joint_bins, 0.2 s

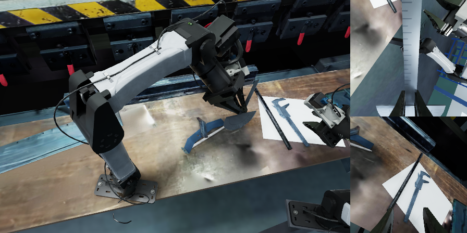R joints 12 40 41 -43 -12 -43, 227 -228 192, 68 35 -65, 69 -59 41, 41. L joints -42 89 93 -71 44 -31, 167 1 275, -26 -70 -66, -24 -62 75, 14. Camera -187 123 717, 57 8 -82, 14 -99 0

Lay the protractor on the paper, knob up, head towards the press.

126 109 120 136 111 115 113 125 108 103 169 143 85 0
